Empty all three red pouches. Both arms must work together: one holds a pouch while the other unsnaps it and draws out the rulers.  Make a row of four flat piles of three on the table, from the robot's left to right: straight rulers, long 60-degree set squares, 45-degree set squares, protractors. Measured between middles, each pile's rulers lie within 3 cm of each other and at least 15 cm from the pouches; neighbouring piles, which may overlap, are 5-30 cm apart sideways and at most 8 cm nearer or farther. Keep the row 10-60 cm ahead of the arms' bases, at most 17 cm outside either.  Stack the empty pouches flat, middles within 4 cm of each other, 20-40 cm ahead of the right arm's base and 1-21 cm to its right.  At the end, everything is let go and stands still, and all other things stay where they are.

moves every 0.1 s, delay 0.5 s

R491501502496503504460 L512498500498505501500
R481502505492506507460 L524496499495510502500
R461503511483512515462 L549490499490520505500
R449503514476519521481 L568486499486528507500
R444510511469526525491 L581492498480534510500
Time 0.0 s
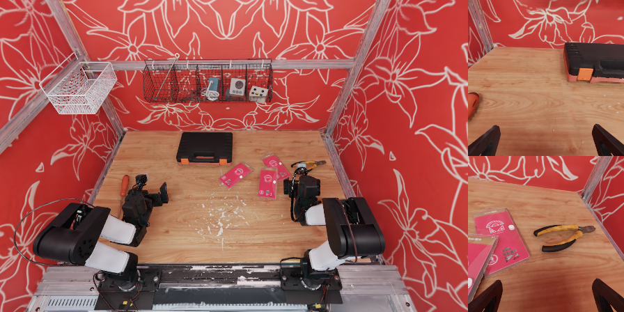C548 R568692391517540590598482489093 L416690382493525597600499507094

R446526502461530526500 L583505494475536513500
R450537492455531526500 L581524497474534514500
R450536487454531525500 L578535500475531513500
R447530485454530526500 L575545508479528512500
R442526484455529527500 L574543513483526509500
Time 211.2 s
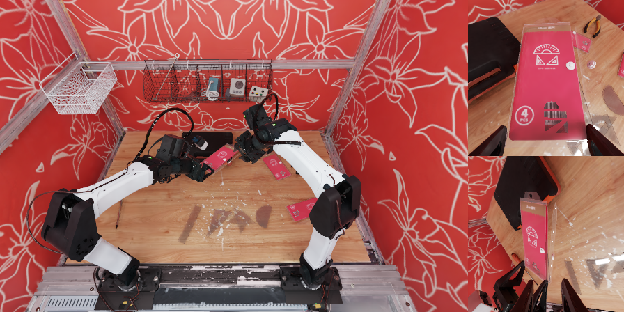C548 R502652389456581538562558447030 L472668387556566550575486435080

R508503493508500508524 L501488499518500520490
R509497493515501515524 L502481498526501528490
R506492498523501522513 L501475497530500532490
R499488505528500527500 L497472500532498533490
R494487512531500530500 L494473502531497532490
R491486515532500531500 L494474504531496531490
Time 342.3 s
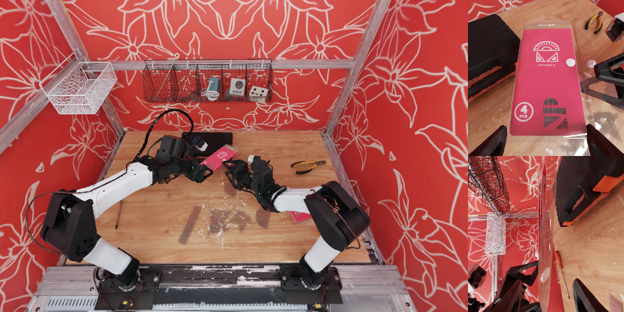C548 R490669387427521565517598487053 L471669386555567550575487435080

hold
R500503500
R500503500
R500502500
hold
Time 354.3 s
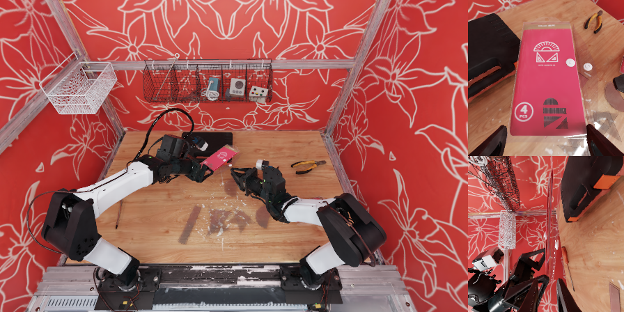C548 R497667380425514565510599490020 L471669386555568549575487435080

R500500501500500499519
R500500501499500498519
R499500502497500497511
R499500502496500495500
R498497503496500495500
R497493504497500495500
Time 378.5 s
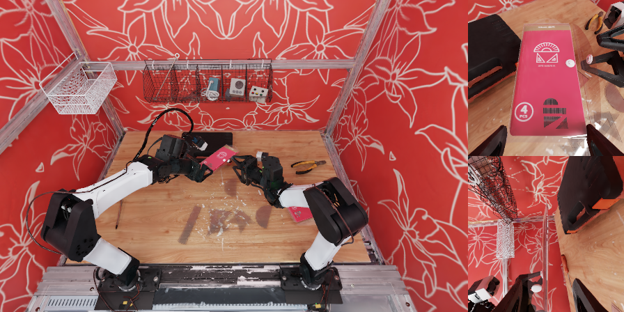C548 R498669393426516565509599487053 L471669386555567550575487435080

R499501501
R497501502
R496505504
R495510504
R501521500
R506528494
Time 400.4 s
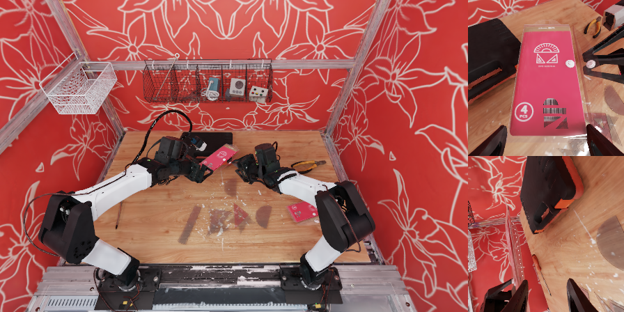C548 R500673392434550556537587466041 L471668386556565552575487435080

hold
hold
hold
hold
R500502499
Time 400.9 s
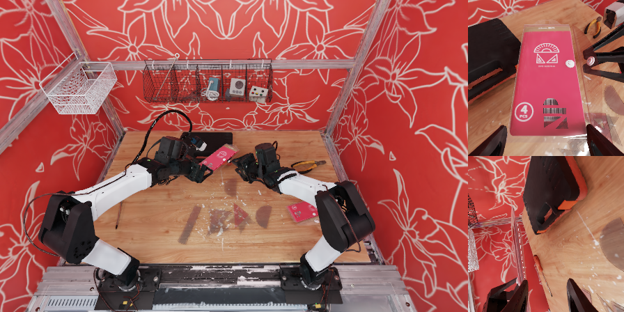C548 R499672393434548557536588468041 L471668386556565552575487435080

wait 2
R505502495
R510504491
R517502484501500502513 L500499500503500503490
R523500478504500505512 L501497500506500506490
R520487480511500512506 L500491500515500516490
R514474487517500518500 L500486500523500525490
R506469492519499521500 L499481500529499531490
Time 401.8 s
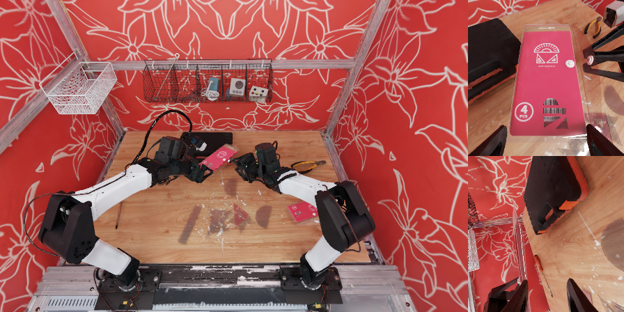C548 R499672393434548557536588468041 L471668386556565552575487435080

R503466495519499522500 L495479504532497534490
R502468497515499518500 L492481507531495533490
R502473497511499513500 L491481509530494531490
R502482498507499508500 L490483509524494524490
R503492496503499505500 L490485509519494518490
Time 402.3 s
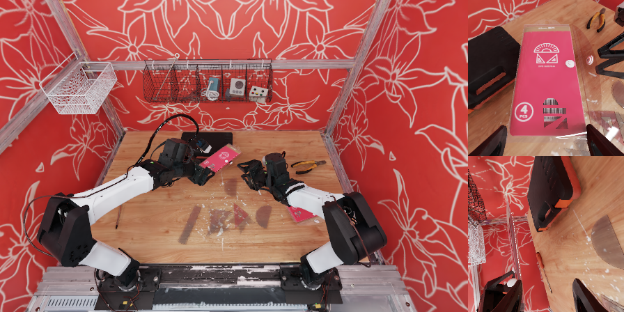C548 R506674387431539561529592475053 L474667384549565558573505432080

R504499495500500503500 L489491509511494509490
R504503495 L490496507505495503490
R503502496 L491504507493496490490
R502498498 L491511506483497479490
R501496499 L491517506473497468490
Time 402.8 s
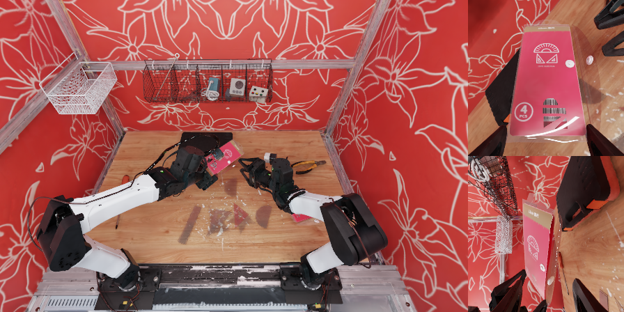C548 R505665387426517565514598490053 L476662383530558576562549439080

R501496499 L495520503466498462490
L503520498467501463490
L508520495470502467490
R497502502 L511516493478503478490
R494503505 L511512493486503486490
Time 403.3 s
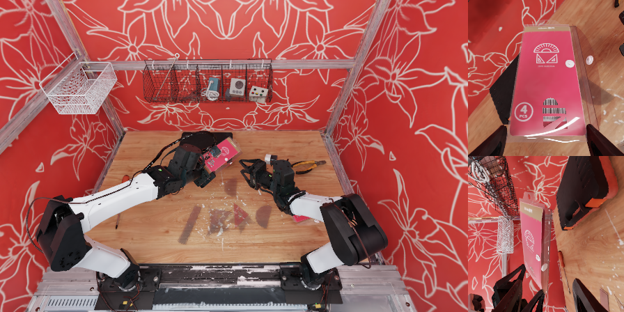C548 R506666386426517565512599489053 L473662386531559575567543439080

R485505513 L508509494491502493490
R478507522 L504509497494501497490
R474505525 L501510500496499499490
R477501523 L500510501497499500490
R486497517 L499509501
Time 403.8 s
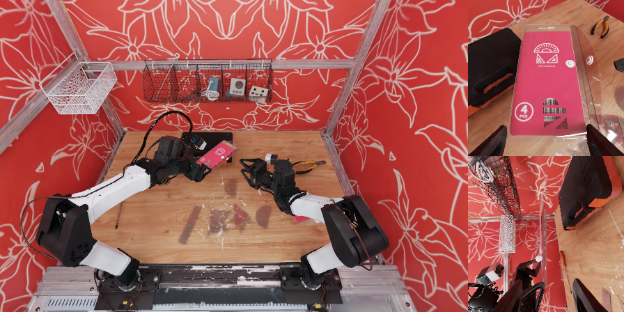C548 R506665386425515565512599490053 L471666387554563556575493435080

R492497512 L499507501
R496498508 L498505501
R496499507 L499503501
R496499506
R496500505
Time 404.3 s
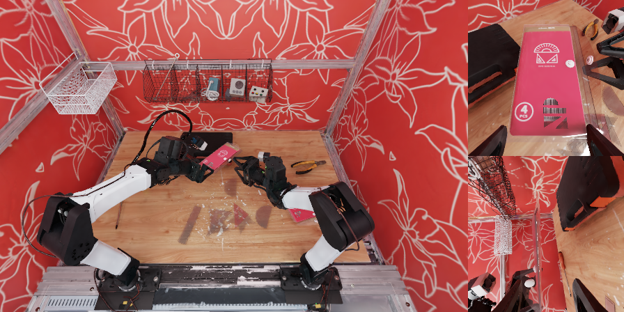C548 R499668391424517563513599489053 L472667386557563553574488434080

R497501503
R499501501
hold
hold
hold
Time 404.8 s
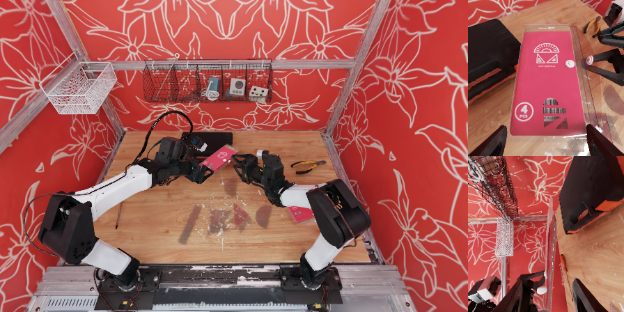C548 R498667393425516565512599490053 L472669386556564552575487435080

R499502500
R499505501
R502514499
R505523496
R508528492
R511530490
R514518492
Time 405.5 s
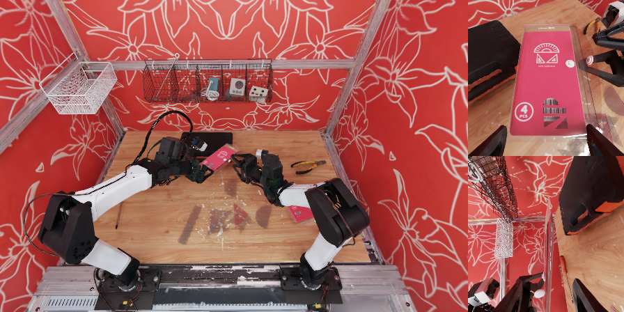C548 R498667394426516565512599490053 L472668386556564552575487435080

R517507494 L501497500
R524492500500499500495 L501497500
R529481502500498500495 L500497500
R527478512500498500494 L500497500
R521479521500497499494 L500497500
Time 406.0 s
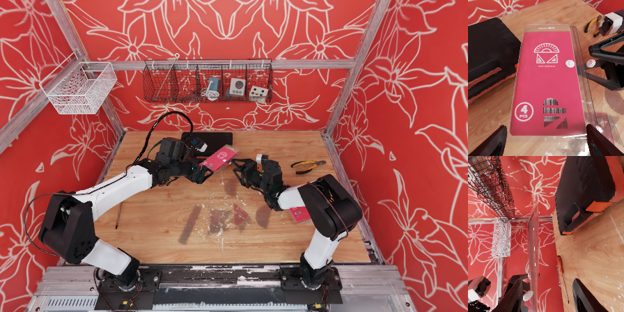C548 R499674392426515565512599490053 L471669386556565552575487435080

R506488523500496498494 L500497500
R498500519498495498494 L500497500
R493514511495495497494 L500498500
R492517506495496497494 L500498500
R495512501496497497494 L500498500
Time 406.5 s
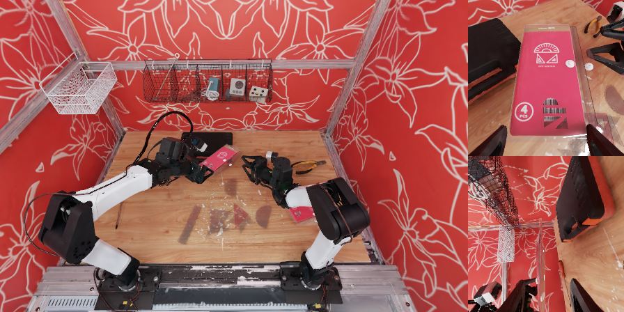C548 R509669397428513568509599491046 L471669386556564552575487435080

R497507498498498498494 L500497500
R498506497499498498494 L500498500
R498506497499498498494 L500498500
R498506497499498498494 L500498500
R498506497499498498494 L500498500
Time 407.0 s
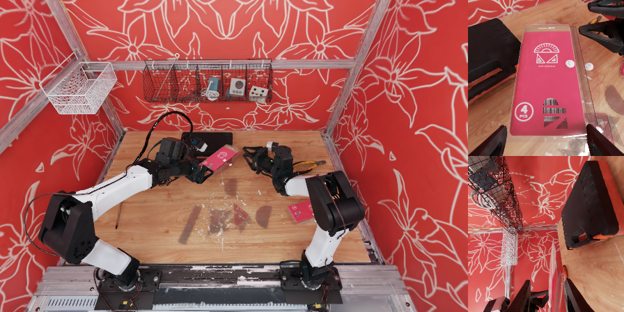C548 R509666405427513567509599491035 L471669386556564552575487435080

R498506497499498498494 L500498500
R499505497499498499494 L500498500
R499504498499499499494 L500498500
R499503499499499500495
R500503499
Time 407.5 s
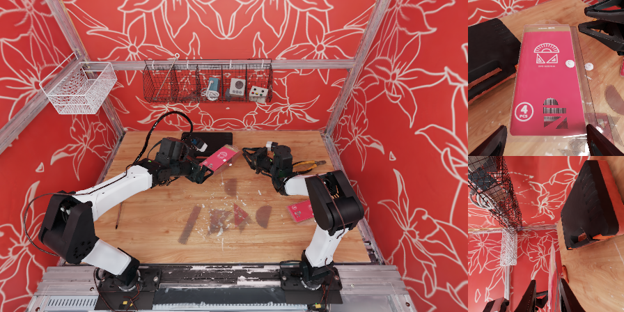C548 R509666406427513567510599491024 L471669386556564552575487435080

hold
hold
hold
hold
R499500501
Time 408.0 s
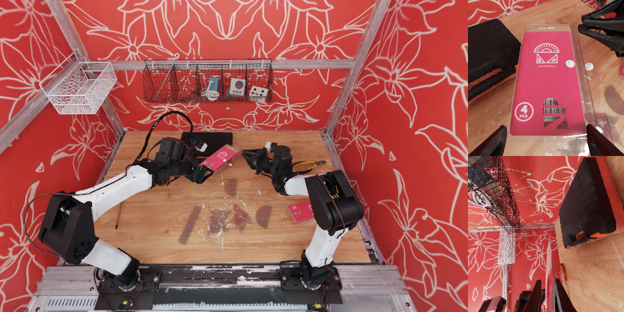C548 R508667405426515565511599490014 L472669386556564552575487435080

R498501502
R496501504
R494500505
R494497506
R496494506
R499492506
R500492506502502501500
R500492506502502501500
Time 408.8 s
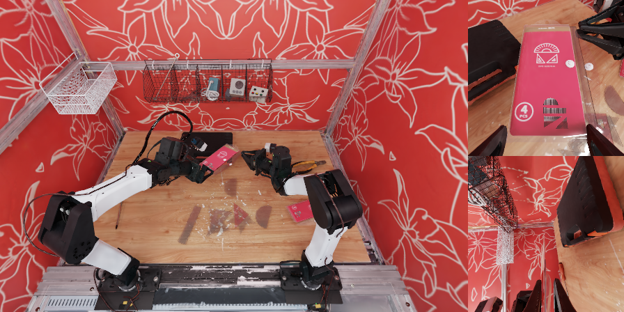C548 R507670405425517564512599488014 L472668386556564552575487435080

R500492506
R500494504
R501497503
R501498502
R500497501
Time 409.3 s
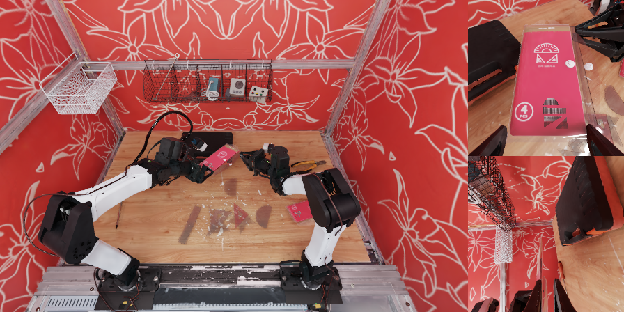C548 R506670405425517564512599489014 L472668386556564552575487435080

R500497501
R500497501
R500497500
R500497500
R500498500
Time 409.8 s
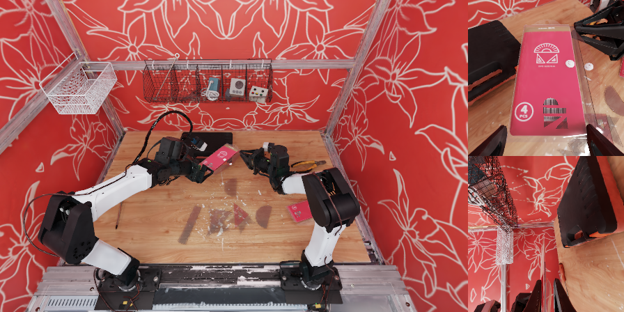C548 R506669406425516565512599489014 L472668386556564553575487435080

R500498500
R500498500
R500498500
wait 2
R500498500501500500495
R500498500501500500495
R500499500500500500495 L500502499
R500499500500500500495 L500503499
R500499500500500500495 L500503499
L501502498
hold
L501502499
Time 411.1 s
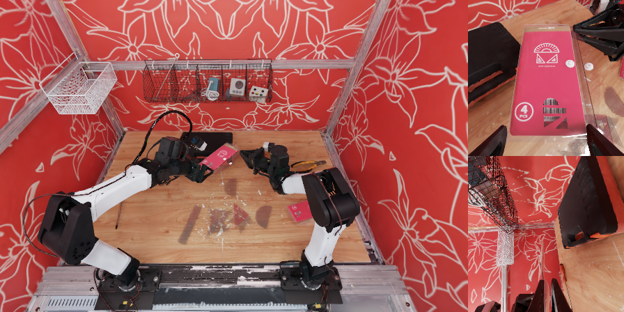C548 R506669406426515565511599489009 L472668386556563553575488435080

hold
hold
hold
hold
hold
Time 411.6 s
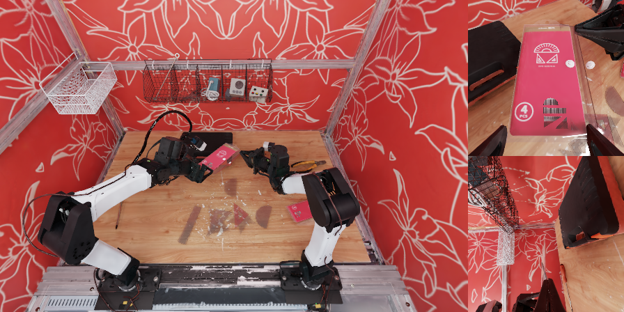C548 R506668406426515565511599490001 L471668386556564553575488435080

R500500499
R500499500
R500497499
R500496499
R504495495501504499500
R507494492502508499500
R511494488502512499500
R514494485503515499500 L499502500
R514495487503514499500 L498502501
R513496490503513500500 L498502501
R509497494502509500500 L497502501
R507497496502506501500 L498502501
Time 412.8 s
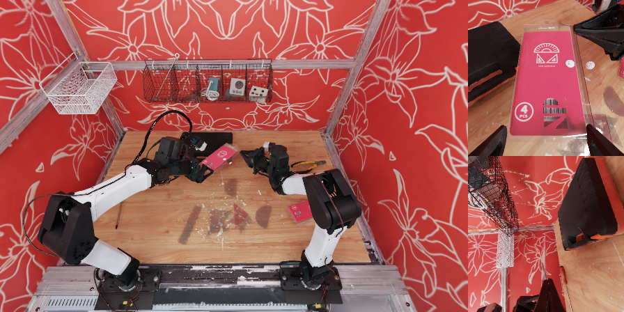C548 R507668406429516568512599489001 L472668386557563552575487435080

R506497497502503501500 L498502501
R505498497502502501500 L498502501
R505498497 L499502500
R505498497
R504497498
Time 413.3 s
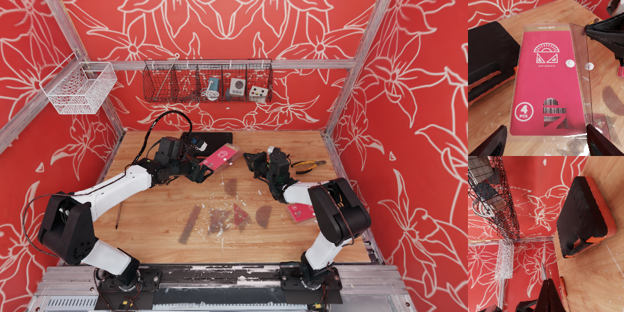C548 R509667402439516577512599489001 L472668386557563552574487434080

R502497499
R501497500
R501497500
R500497500
R500497499
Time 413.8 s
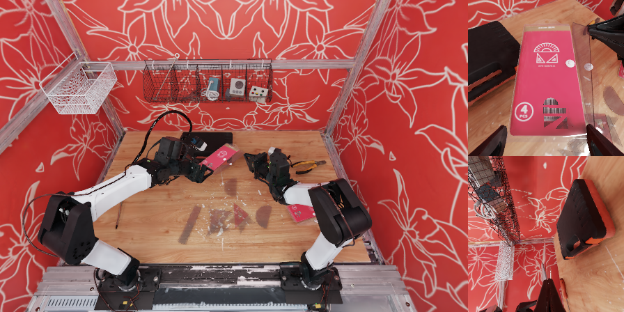C548 R510667401440516578512599489001 L471668386557564552575487435080

R499498499
R499498500
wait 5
R502498502
R505498504
R509498507
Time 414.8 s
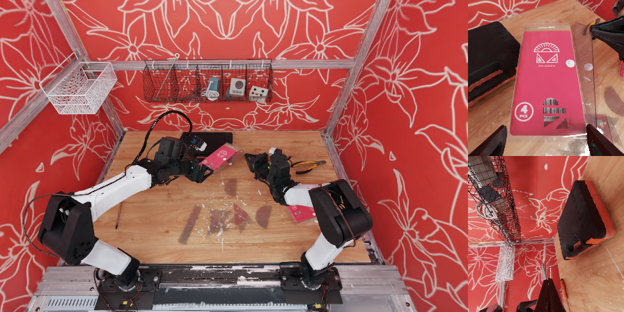C548 R511667401440515579512599490001 L471668386557563553575487435080

R514498511
R518498511
R518498510500500499500
R519497503
R520495497
R519494492
R517498488498498499500 L501498501
R509513488494497498500 L502493503
R504524491491497497500 L502491504503500498490
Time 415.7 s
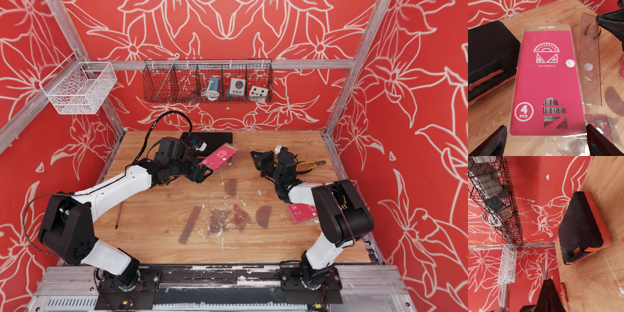C548 R518666404442514580511599491001 L471668386556564553575487436080

R500527495490497497500 L502491504503501498490
R499526496490498497500 L503491504503501498490
R499526496491498497500 L503491503503501498490
R500526497491498497500 L503491502503501498490
R500525497491499497500 L503493502
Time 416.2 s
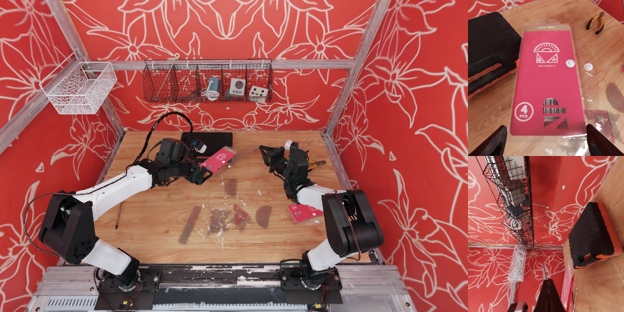C548 R525657402442506581509600499001 L471671385555566551576487436080

R500523497492499497500 L502493501
R500519498493499497500 L502494501
R500514499495499498500 L501495500
R500508500497500499500 L501496500
R500504501 L500497500
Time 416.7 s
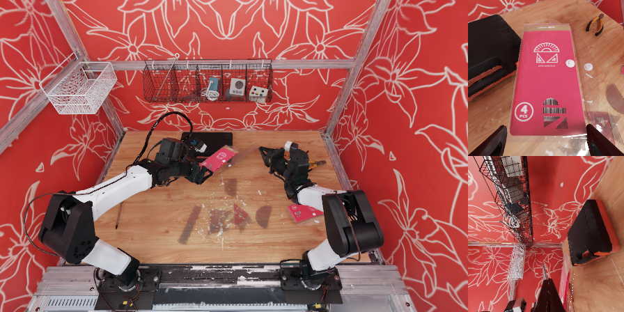C548 R525658401441508580509600497001 L471670386555565552576487436080

R500503501 L500498500
R500501501 L500498500
hold
hold
hold
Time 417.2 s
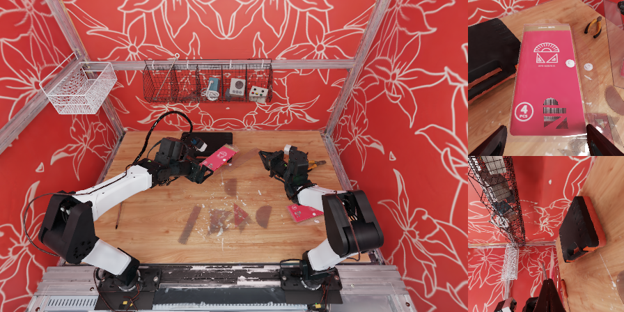C548 R525663401440514579511599491001 L471669386556564552575487435080

R494506495498497498500 L499495501
R488512490497495495500 L497491502
R476525477492488490500 L495482504
R463535465488482486500 L493478504
R456542456486478484500 L490476504497500501490
R455543451485476482500 L489478502496500502490
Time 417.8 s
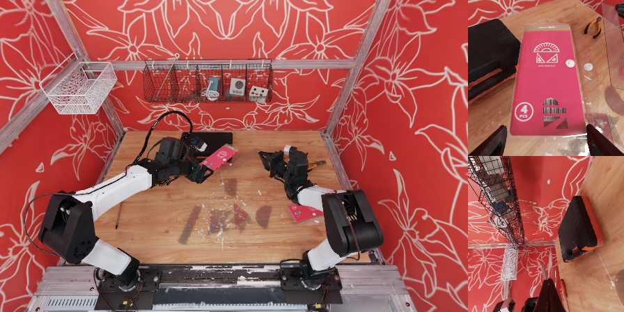C548 R525663401440514579512599491001 L471669386556564552575487435080

R455541451486477482500 L488482501494500503490
R454539453486478483500 L488486501493500503490
R448529461489482486500 L490493500492501504490
R444523469491486488500 L492501500491501504490
R440518475493490490500 L494513498491501504490
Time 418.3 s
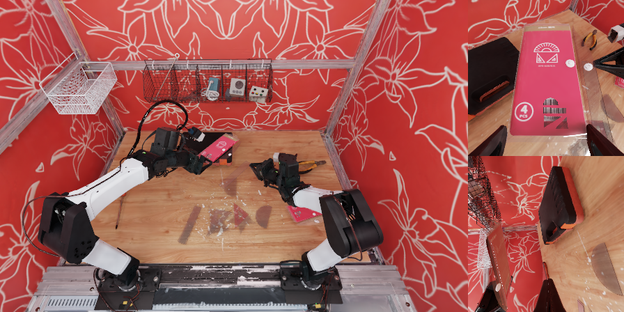C548 R514675392432533565528594482001 L471657390558560555575488435080

R438513479494493491500 L496519498491500504490
R438511483495496493500 L497520498492500503490
R439510485495498494500 L498518499493500503490
R449517492496501495500 L498516500494500502490
R458522499496502496500 L498515501495500502490
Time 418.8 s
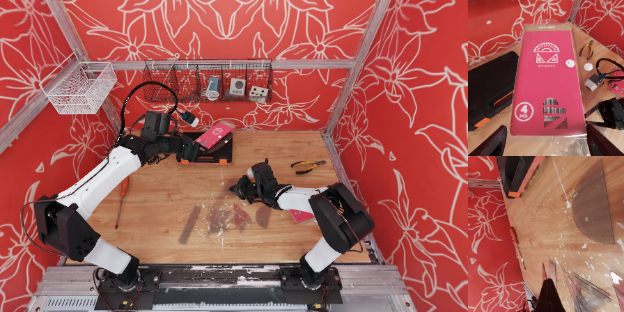C548 R492690373425556536551583479000 L468643392558559556575489434080

R473524505497504497500 L498513501496500502490
R481521509499504500500 L499509500497500501490
R488511509501504502500 L500504499
R489502508502503503500
R490495507502503504530
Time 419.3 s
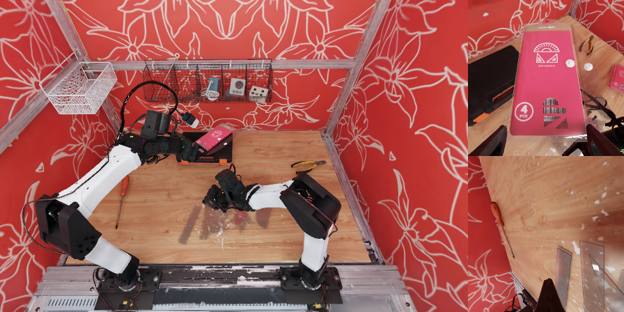C548 R467697364427564523561577482000 L467646391557562553575488434080

R491494505502502504530
R492495504501502503517
R493496503
R494497503
R494496503
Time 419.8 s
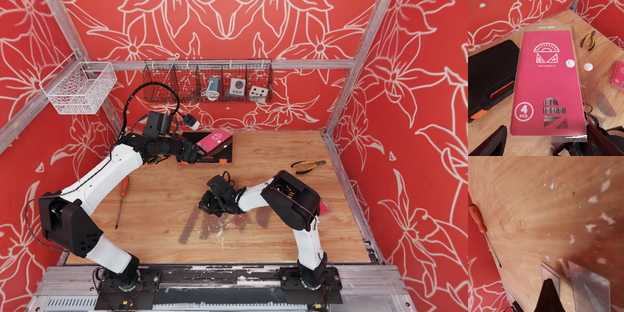C548 R463707365430568523564573478006 L467648391557565551575487435080

R494496503
R495496502
R496496502
R498497502
R499498501
